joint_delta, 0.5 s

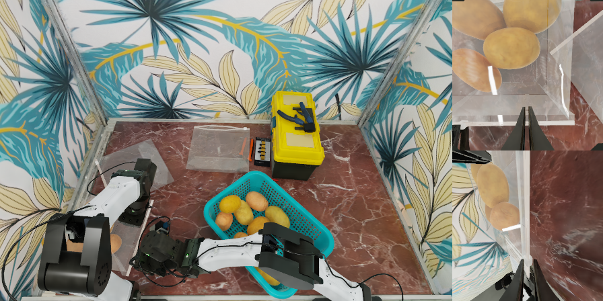R joints 76 137 95 5 -4 87, 126 312 44, 10 80 -60, -8 -59 -80, 12. L joints -4 86 53 -55 -20 -87, 254 340 68, 5 33 -94, 99 -13 0, 4. Camera -118 68 875, 63 -3 -78, -1 -100 3

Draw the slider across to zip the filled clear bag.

R409519556453436443493 L530503513485545527496
